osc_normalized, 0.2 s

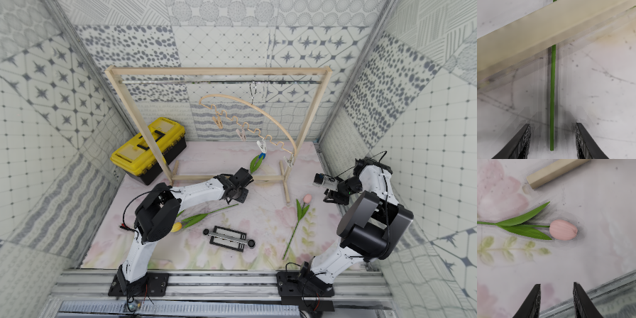R 299 -445 109, 14 27 -95, 90 -44 1, 34. L 361 -66 18, 38 -20 -90, -44 -90 1, 48. Camera -40 -58 794, 63 0 -78, 0 -100 0

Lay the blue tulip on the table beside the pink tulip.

[0.000, 0.000, 0.000, 0.000, 0.000, 0.000, 0.25, -0.005, 0.002, -0.008, 0.001, -0.006, -0.011, 0.05]
